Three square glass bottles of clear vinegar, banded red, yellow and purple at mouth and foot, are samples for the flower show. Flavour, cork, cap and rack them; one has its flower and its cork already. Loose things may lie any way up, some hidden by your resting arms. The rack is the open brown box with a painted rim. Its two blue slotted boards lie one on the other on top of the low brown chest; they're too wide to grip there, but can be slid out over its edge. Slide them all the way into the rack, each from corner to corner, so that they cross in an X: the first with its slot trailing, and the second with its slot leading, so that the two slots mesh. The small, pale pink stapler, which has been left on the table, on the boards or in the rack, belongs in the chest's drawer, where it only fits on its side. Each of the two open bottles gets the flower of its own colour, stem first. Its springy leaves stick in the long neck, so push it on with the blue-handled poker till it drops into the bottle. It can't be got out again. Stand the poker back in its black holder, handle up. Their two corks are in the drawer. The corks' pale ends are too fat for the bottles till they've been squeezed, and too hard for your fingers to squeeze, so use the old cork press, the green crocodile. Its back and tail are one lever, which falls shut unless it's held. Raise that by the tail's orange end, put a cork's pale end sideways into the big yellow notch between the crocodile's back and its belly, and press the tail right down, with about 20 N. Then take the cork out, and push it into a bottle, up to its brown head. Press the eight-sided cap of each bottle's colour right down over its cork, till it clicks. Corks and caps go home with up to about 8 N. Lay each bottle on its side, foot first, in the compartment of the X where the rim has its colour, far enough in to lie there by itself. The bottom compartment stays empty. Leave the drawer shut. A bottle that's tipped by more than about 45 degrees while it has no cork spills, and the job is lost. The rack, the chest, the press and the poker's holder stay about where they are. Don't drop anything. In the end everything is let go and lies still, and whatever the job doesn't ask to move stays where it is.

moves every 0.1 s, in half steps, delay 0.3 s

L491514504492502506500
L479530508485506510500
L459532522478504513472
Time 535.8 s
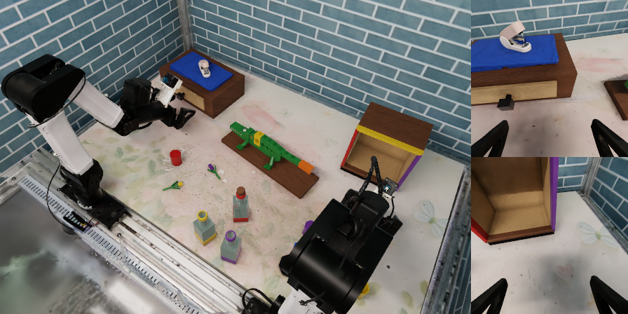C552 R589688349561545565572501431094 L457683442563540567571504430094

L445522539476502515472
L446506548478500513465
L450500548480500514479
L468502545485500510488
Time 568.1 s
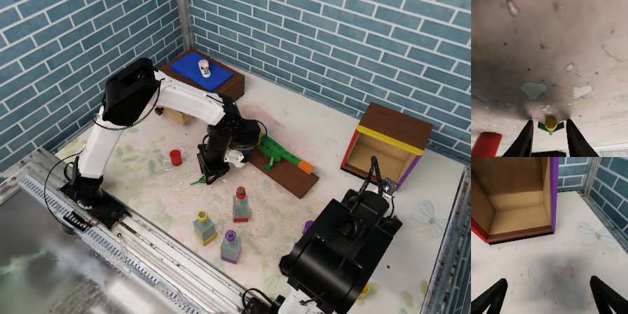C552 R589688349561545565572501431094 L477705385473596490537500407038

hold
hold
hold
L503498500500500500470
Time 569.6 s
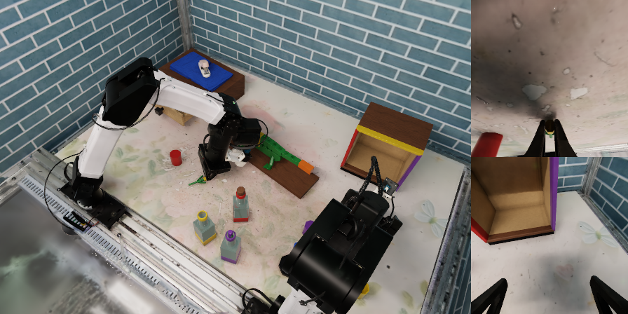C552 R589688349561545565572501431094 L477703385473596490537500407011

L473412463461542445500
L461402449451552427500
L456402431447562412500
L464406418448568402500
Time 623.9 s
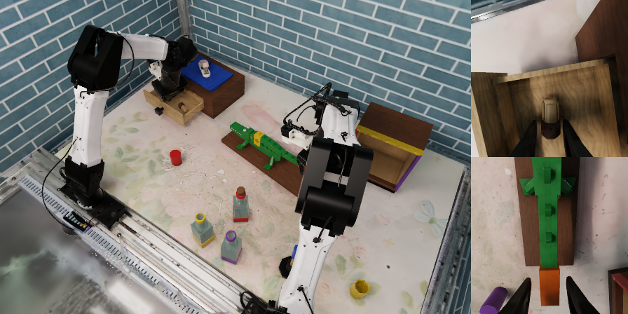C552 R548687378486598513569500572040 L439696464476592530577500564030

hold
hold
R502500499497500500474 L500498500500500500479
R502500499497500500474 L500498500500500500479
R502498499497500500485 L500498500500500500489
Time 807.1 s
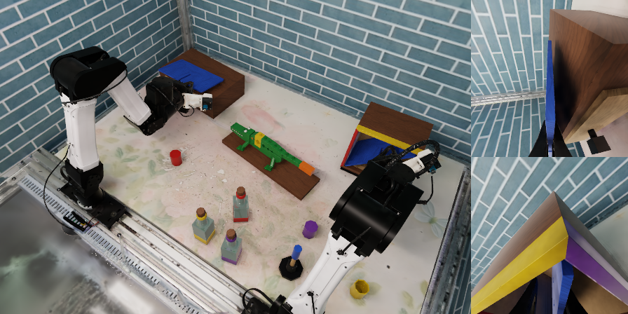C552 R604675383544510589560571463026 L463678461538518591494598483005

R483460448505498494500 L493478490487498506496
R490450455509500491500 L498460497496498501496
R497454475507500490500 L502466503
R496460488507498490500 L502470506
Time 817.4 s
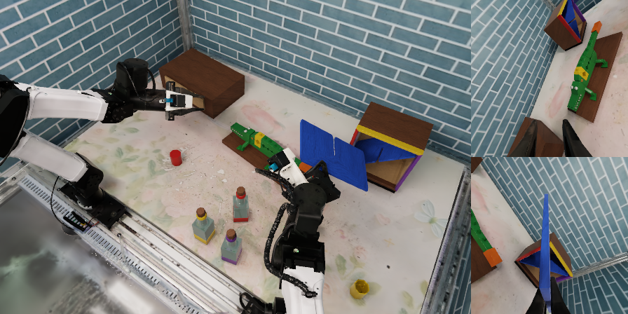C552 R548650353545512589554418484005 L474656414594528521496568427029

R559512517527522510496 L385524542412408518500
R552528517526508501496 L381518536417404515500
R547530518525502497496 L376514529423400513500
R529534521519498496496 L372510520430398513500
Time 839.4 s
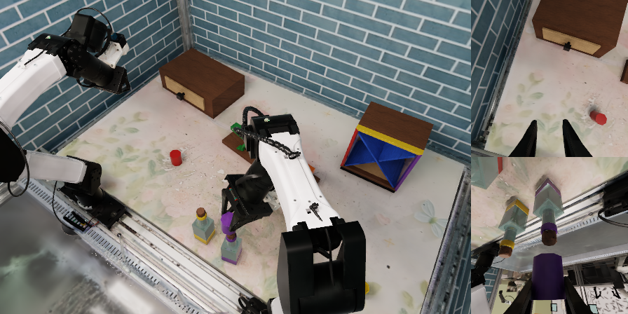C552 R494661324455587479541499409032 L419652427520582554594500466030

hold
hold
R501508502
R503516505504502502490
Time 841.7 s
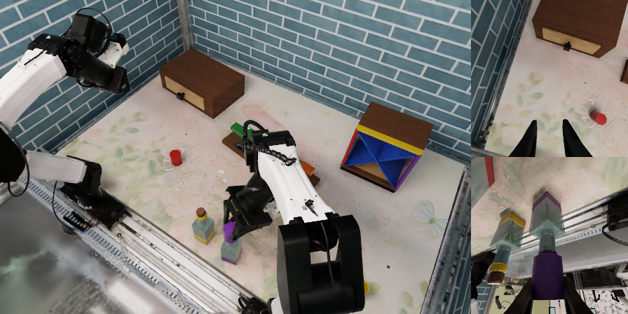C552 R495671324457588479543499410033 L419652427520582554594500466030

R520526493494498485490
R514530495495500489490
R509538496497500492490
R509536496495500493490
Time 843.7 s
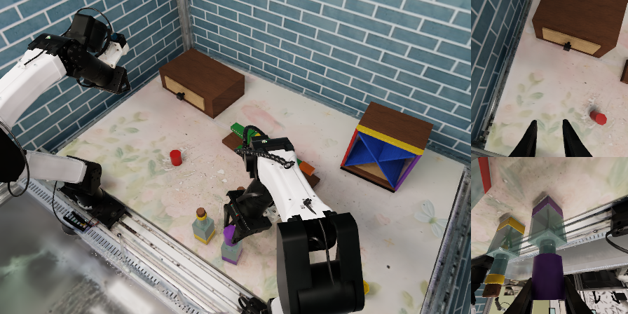C552 R495675324457588479543500410033 L419652427520582554594500466030

hold
hold
R501486492497500500490
R503472483492500499490
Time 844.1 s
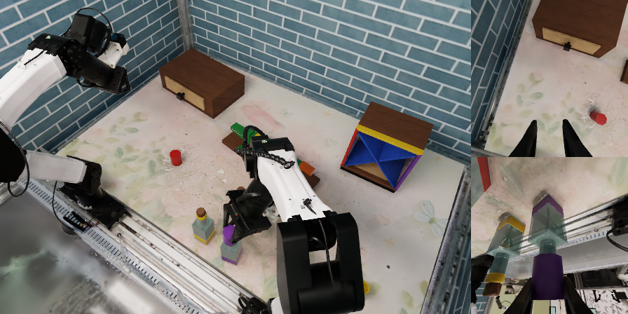C552 R494675324456587479542500409033 L419652427520582554594500466030

R509450481491498494490
R513432484493498493490
R535414494510494473490
R559408500522488455490
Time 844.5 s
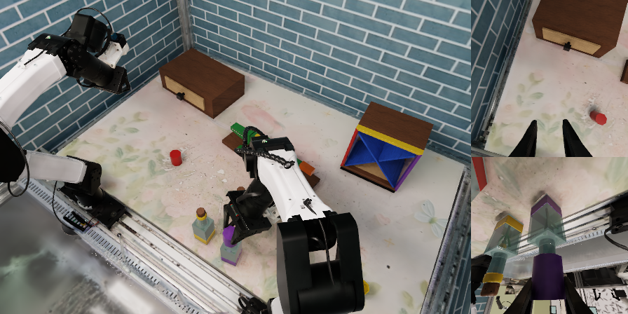C552 R494674323456587477542498409033 L419652427520582554594500466030

R590404517548480429490
R613404528567474411490
R625416534579472400490
R631422542586472397490
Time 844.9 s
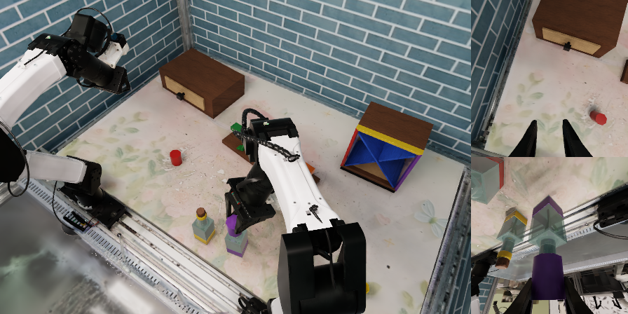C552 R499660325469594485546501411033 L419652427520582554594500466030

R630432552589470397490
R629436560592468398490
R625450561585468402490
R620450565584470408490
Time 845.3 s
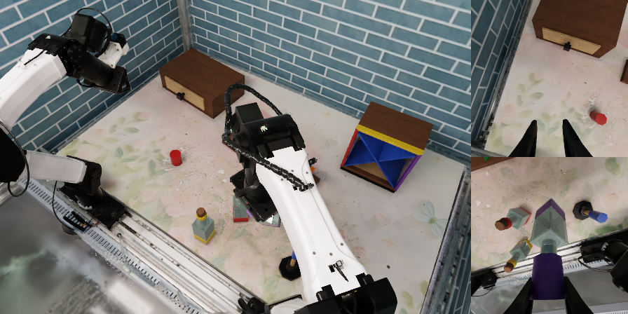C552 R512650326508598520562511422033 L419652427520582554594500466030

R605454565576474421490
R592452564570476433490
R582446567564478442490
R575442567563478448490
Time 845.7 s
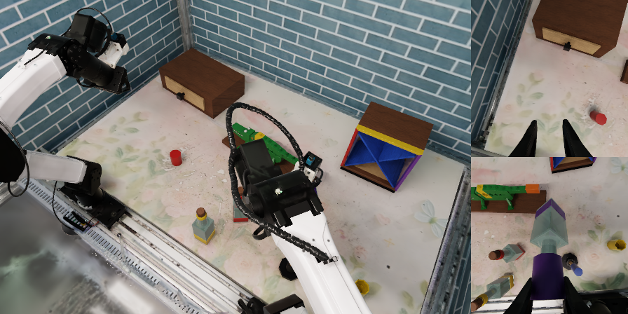C552 R526652327531581549578507438033 L419652427520582554594500466030

R572440567564476452490
R568438567565472456490
R585442565561476459490
R598442565558480461490
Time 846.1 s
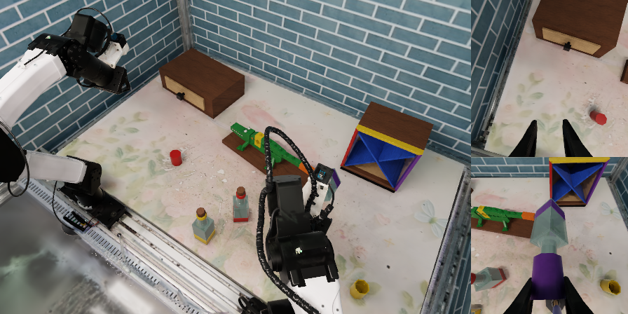C552 R540658331541560569586500449033 L419652427520582554594500466030

R609446560551488461490
R612446558547490459490
R605448555543492460490
R603448552539494458490
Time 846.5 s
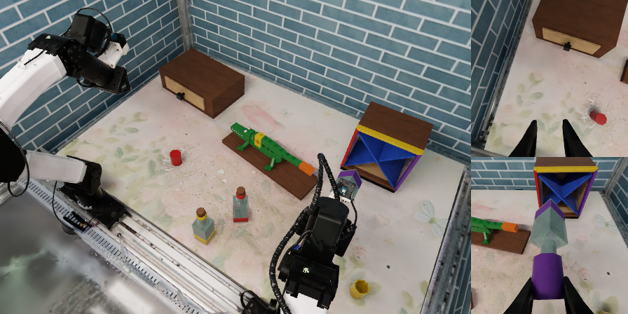C552 R555667332544552573585501448033 L419652427520582554594500466030

R596448549538496456490
R594452546535498456490
R583450541531500458490
R577452539528502460490
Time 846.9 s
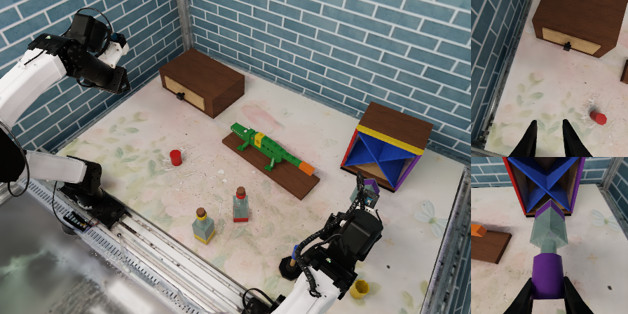C552 R570681335544553573584504446033 L419652427520582554594500466030

R564448535525502463490
R555450532522502465490
R546444534520500469490
R543438536518500470490
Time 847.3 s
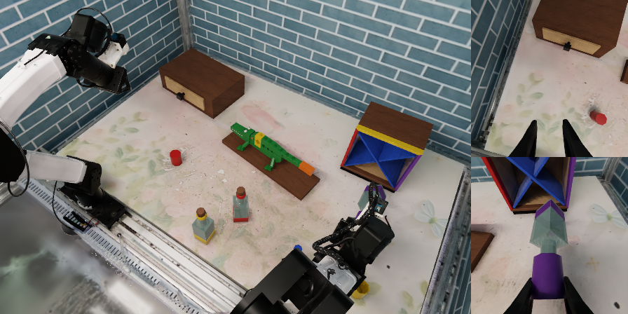C552 R576689337544552573584505446033 L419652427520582554594500466030

R539432534518500470490
R540424533521500468490
R543418533523502467490
R542416531523502467490
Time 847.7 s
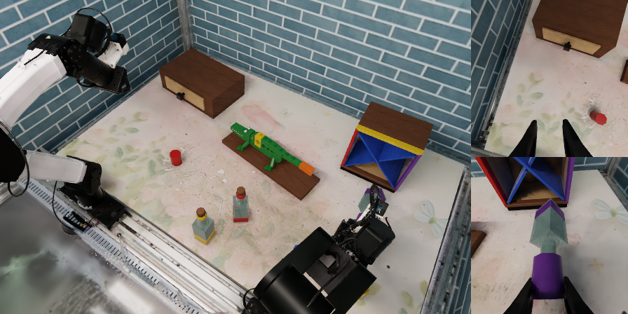C552 R578694338543554572584505446033 L419652427520582554594500466030

R541418530521502468490
R541418530521502468490
R540422528520502469490
R533432523517502473490
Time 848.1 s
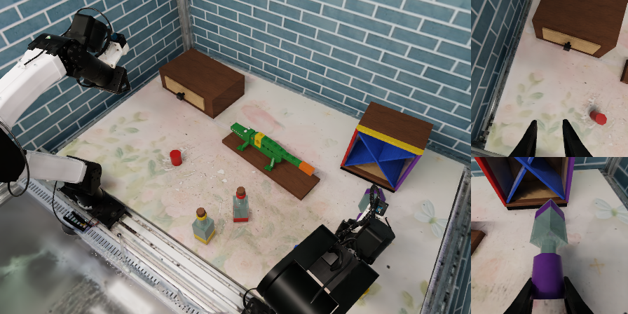C552 R578694338544554572584505446033 L419652427520582554594500466030

R523448515514502478490
R516462508511500485490
R509472506507500490490
R507480503505500494490
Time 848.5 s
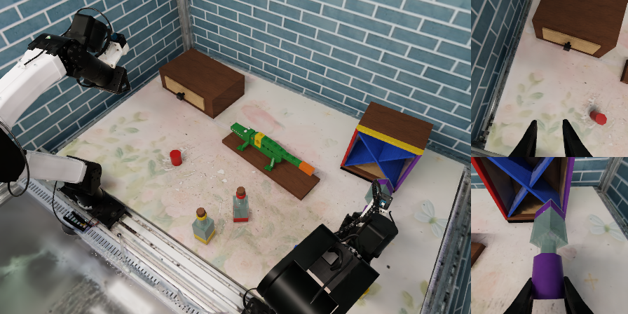C552 R581688341548546575584501446033 L419652427520582554594500466030

R504488502
R503494500
hold
hold
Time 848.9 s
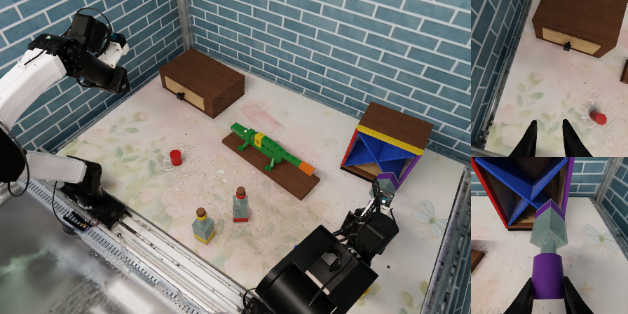C552 R583684342550541576584499446033 L419652427520582554594500466030

hold
R506500508496494498490
R512500514494490495490
R515502524495490496490
R513514525494492502490
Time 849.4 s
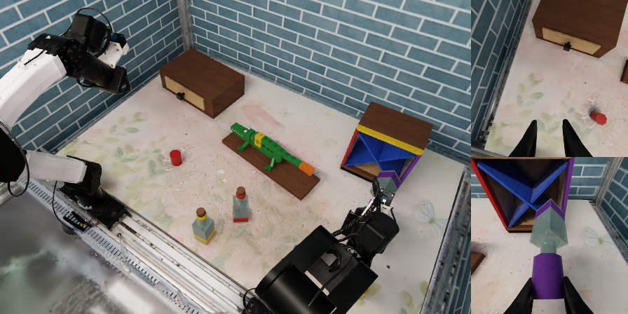C552 R583683342550540576584498446033 L419652427520582554594500466030

R503524515492494506490
R497522507495496506490
R494518502496496505490
R492522499495496506490
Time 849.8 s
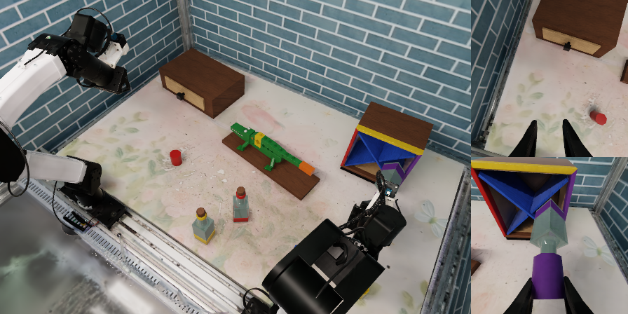C552 R587681346550538578585494448033 L419652427520582554594500466030

R492522499495496506490
R492522499495498506490
R492522499495498506490
R494518499496498505490
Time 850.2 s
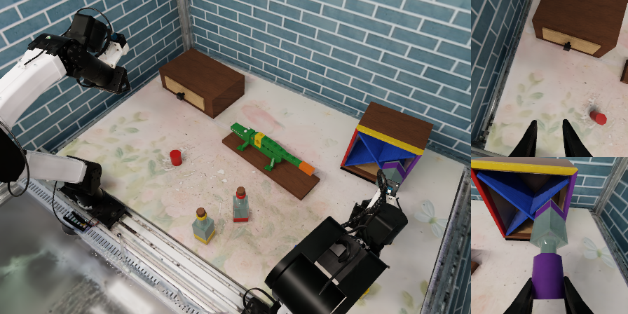C552 R587681347550538578586493449033 L419652427520582554594500466030

R494514499
R496508498
R498504497
hold
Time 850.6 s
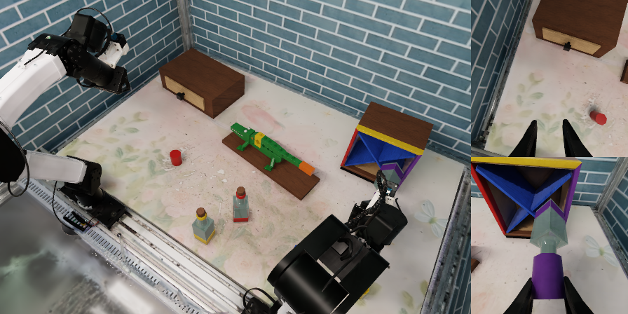C552 R587683347548540578586494450033 L419652427520582554594500466030

hold
hold
hold
R501500504
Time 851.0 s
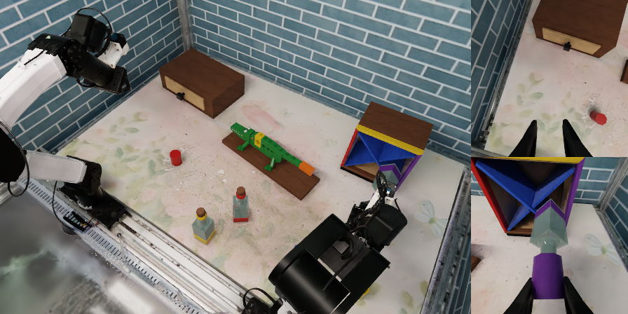C552 R586683347547541578587495450033 L419652427520582554594500466030

R504500509
R506500508
R507498507
R507494507
R507492507
R507492507
R507492507
R505492507
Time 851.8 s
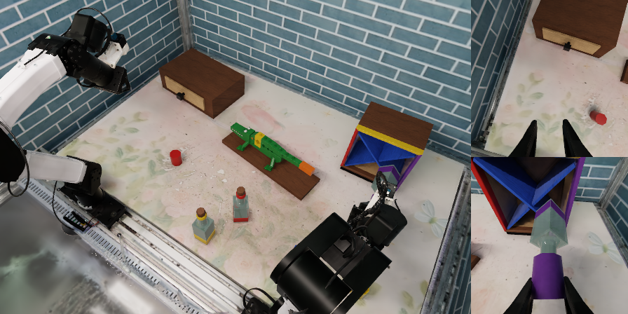C552 R586684347547542578587495450033 L419652427520582554594500466030

R503496505
hold
hold
R503496500
R503496500
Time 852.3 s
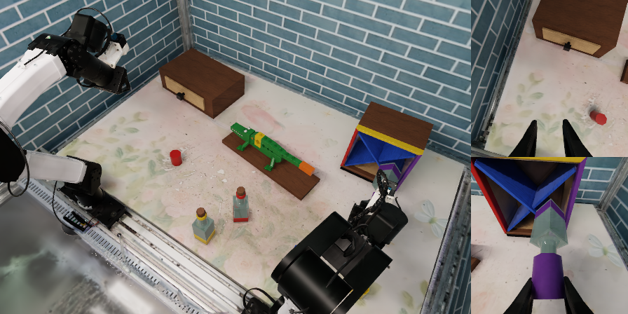C552 R587684348547541578587495451033 L419652427520582554594500466030

R503496500
R503496500
R503496500
R500496500
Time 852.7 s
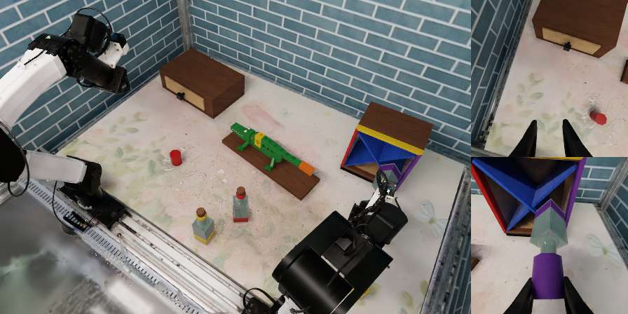C552 R587684348547542578587495450033 L419652427520582554594500466030

R500496500
hold
hold
hold
R503498505
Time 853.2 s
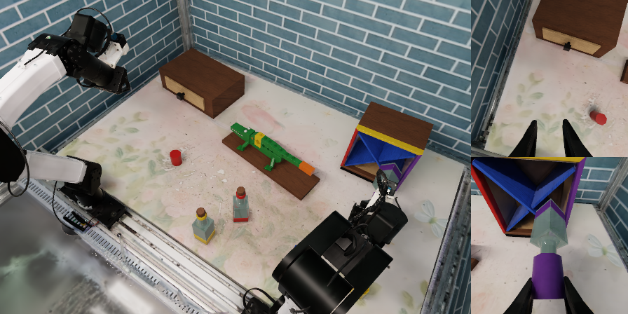C552 R587684348548541578586494450033 L419652427520582554594500466030

R510498510501502502490
R513498518
R515500521
R514504520
R514504520
R520504528
R526504536
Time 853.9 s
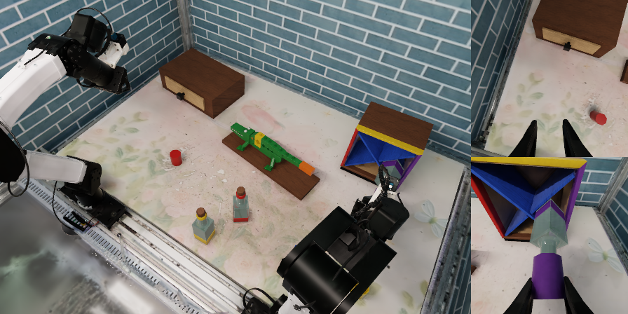C552 R589683351548541578586494450033 L419652427520582554594500466030

R531506544
R534506547
R529506544
R526504540
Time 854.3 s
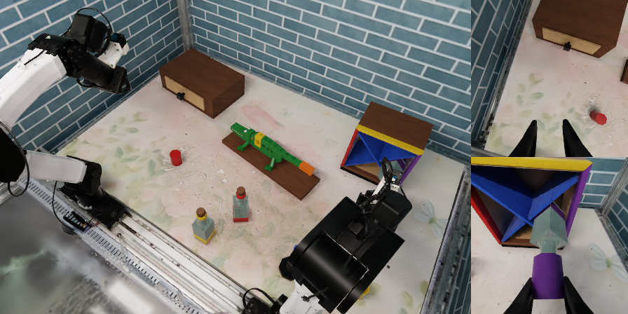C552 R593683356548541578586495450033 L419652427520582554594500466030

R522504534
R520504532
R519512526
R518518522
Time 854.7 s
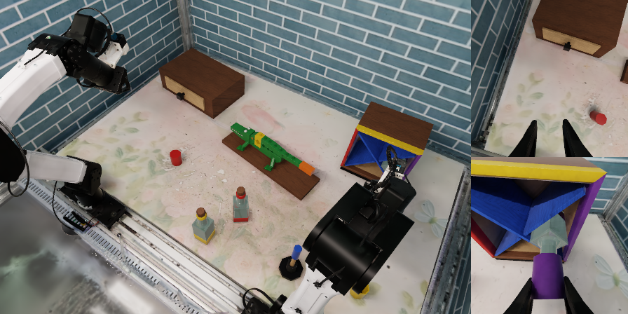C552 R598682364548540579587494450033 L419652427520582554594500466030

R516524518
R514528517
R513528515
R513528515
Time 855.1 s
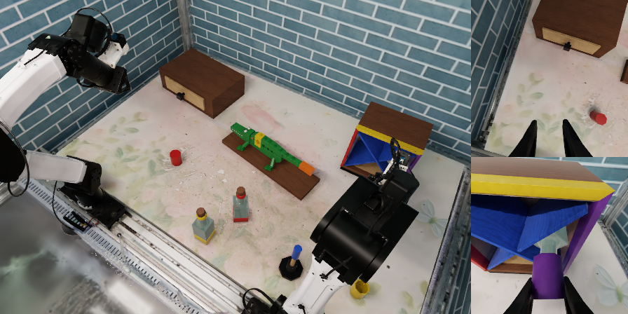C552 R601682368549539578586494449033 L419652427520582554594500466030

R507520510
R503514505
R500508500
R500506500
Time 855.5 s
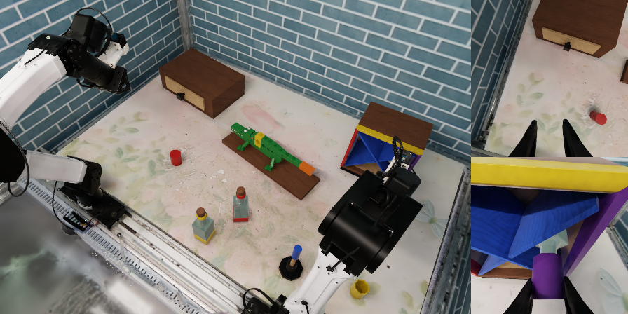C552 R604686371548540578586494450033 L419652427520582554594500466030

R500506500
R500506500
R500506500
R500508500
R499508498
R499508498
R499506498
R499504498
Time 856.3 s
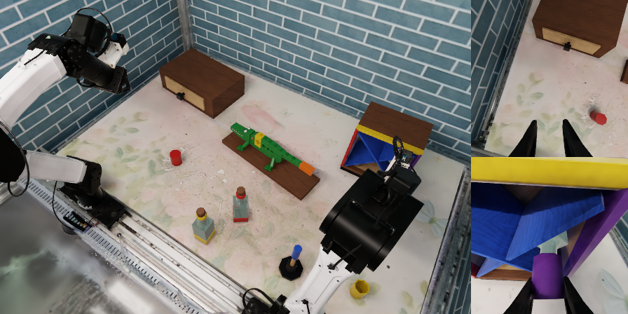C552 R604686371548540578586495450033 L419652427520582554594500466030

R499504498
R499504498
R497504500
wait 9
R500500497500500500518 L506510491498496501500
R500500497500500500518 L513520484495494503500
R495498486500500500515 L532540465487496506500
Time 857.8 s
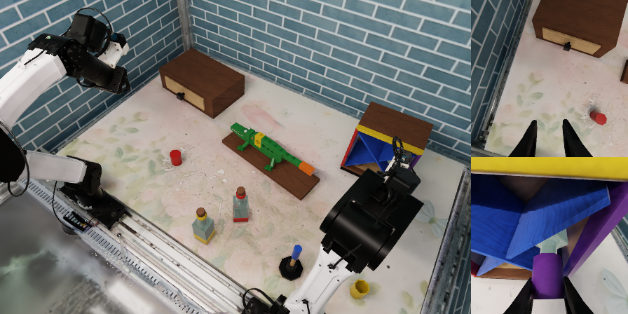C552 R604686371548541578586495450033 L419652427520582554594500466030

R489498474 L546558450483500510500
R474504453496500505500 L563574433472506515514
R458510431493502510500 L572586422464510518514
R447514412489512525500 L578592417457516523519
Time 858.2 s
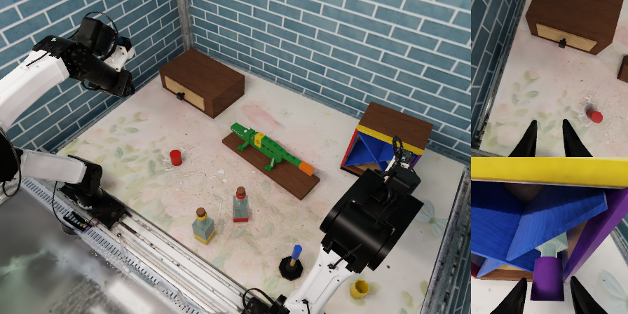C552 R604686371548540578586495450049 L424654424521583551593499464030

R441522400483520542500 L576594414457520526512
R432530387479530554500 L568590422458522527511
R422540374474538560500 L562582432461524525505
R419550366471546560500 L547570452468520520500
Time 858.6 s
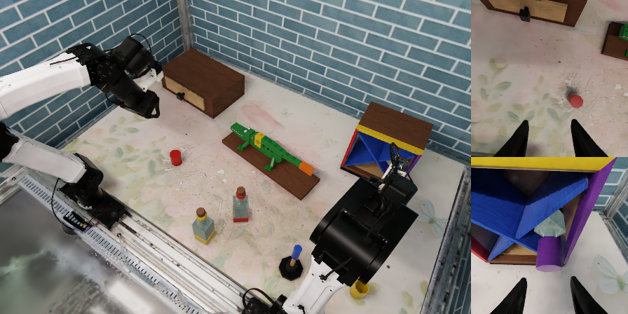C552 R598685363548543577585498448050 L440666412520592533587499451051

R417556363469550559500 L538558471476518515500
R417562360466554556505 L520542486487510509500
R416564358465554554505 L507536493493504507500
R412564356464558550500 L498520494496504505500
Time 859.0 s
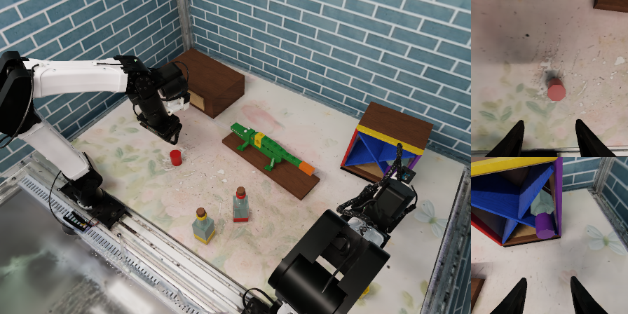C552 R589680349550555567575512435050 L449681403509599512580500440059

R412564352462560547500 L494516492496502505500
R411562345463566541500 L489516488496502508500
R414560338461570538500 L486516488496502508500
R418558337461572528505 L485516486494502509500
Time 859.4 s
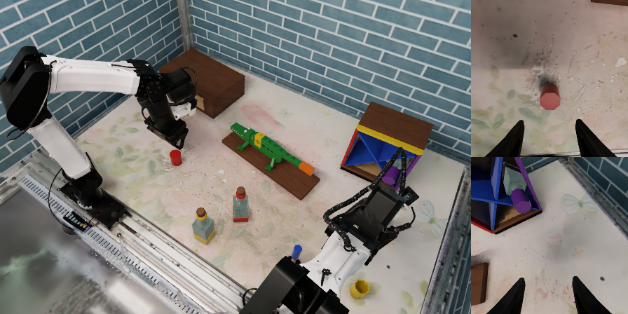C552 R580680334553568551554519418054 L452684403509599509579499438059

R422554339459572522505 L482516486494502509500
R434552356463566514500 L486512488496502508500
R446548369466560507500 L487508489496502508500
R467552398468544500500 L491504491496502505500
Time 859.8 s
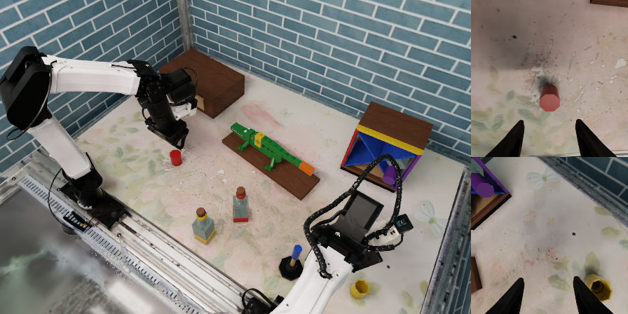C552 R570680319556577530526519405057 L453685403509599509579499438059

R481552425469532498500 L492502496
R495556435471520501500 L496500498
R503556442471512504500
R502544447475508503500
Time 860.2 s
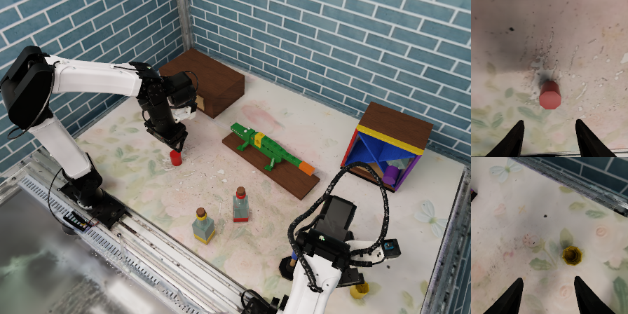C552 R563684309559579513504514401058 L451686401506600507578500438059

R501530457480504502500
R496522463481500501500
R495522462480500502500
R492524461478500503500
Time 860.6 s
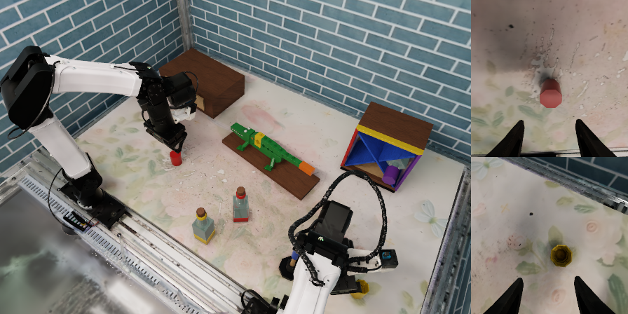C552 R563688306559580506497510401058 L451686401505600506578500437059

R491524460478500503500
R492520464481500504500
R494512470485500503500
R496506481491500501500
